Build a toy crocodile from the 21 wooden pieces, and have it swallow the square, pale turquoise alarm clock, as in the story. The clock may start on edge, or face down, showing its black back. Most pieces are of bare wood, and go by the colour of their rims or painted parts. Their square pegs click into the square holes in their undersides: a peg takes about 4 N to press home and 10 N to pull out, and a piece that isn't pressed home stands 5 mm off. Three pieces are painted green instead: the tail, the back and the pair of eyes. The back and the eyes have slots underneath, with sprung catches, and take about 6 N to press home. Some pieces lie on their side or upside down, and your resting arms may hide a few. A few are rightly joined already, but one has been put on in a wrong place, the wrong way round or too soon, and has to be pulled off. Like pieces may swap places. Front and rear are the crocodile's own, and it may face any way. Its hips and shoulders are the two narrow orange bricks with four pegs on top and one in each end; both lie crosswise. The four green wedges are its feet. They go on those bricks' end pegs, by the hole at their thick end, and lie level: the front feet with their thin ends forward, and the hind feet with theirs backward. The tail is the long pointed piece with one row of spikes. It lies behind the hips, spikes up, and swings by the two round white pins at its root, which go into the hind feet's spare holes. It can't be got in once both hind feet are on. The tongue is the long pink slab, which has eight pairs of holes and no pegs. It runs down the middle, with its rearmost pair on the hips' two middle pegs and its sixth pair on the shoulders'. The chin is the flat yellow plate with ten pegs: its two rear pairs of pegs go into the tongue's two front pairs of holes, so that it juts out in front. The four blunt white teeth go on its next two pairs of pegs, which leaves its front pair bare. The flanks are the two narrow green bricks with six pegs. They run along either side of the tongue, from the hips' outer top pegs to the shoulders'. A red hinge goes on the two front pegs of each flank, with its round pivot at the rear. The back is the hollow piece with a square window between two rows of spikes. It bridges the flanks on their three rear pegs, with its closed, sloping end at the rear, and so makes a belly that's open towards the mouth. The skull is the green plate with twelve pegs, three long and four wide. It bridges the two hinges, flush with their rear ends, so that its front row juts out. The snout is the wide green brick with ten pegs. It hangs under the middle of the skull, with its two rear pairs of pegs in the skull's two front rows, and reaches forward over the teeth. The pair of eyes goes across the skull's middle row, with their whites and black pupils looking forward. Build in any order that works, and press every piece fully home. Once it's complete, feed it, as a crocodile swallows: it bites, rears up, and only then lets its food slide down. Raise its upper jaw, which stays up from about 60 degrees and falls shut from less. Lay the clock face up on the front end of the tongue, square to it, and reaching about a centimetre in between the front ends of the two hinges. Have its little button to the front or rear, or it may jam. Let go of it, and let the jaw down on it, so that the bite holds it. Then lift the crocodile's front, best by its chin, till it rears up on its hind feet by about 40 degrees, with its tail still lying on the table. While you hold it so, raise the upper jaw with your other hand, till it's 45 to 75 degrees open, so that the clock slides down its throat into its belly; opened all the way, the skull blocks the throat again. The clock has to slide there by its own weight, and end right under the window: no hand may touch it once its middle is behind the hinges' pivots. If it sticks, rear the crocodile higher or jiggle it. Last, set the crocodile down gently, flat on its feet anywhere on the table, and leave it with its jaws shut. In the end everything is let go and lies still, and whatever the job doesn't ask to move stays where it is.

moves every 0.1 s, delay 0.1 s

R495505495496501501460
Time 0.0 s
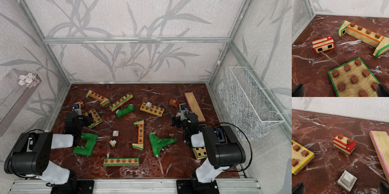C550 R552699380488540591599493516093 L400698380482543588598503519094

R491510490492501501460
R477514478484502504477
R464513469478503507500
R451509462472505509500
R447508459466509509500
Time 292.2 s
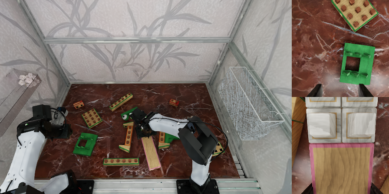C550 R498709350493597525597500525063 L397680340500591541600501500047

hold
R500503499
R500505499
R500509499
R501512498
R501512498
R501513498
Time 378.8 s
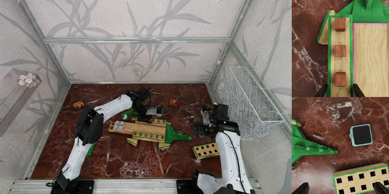C550 R572680339500591542600500499081 L507703368549587492486499401031

L498488497
L500489499
L500492499
L502495501
L503497502
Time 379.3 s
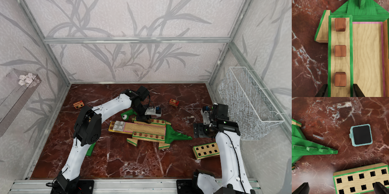C550 R572680339500591542600500499081 L506700367548587492485499401031

L503498502
L503498502
L503498502
L503498502
L503498503
L503498503
L502499502
L502499502
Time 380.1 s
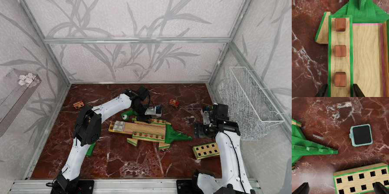C550 R572680339500591542600500499081 L506700367549587492484499401031

L501499502
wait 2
L501502502
L502504502
L503507502500499499490
L503510502
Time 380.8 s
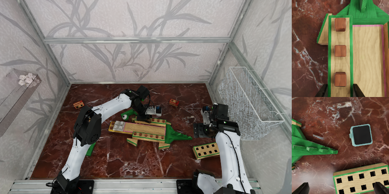C550 R572680339500591542600500499081 L507700367550586493484501401031

L502510501
L500511499
L499512497
L498512497497499501490
L498512497497499501490
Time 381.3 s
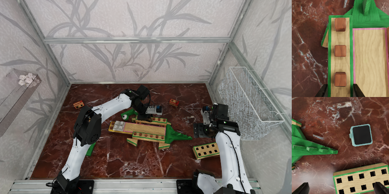C550 R572680339500591542600500499081 L508699369552585495484503401031

L498512496497499502490
L497512496497499502490
L497510497498499502490
L498509498
L499505499
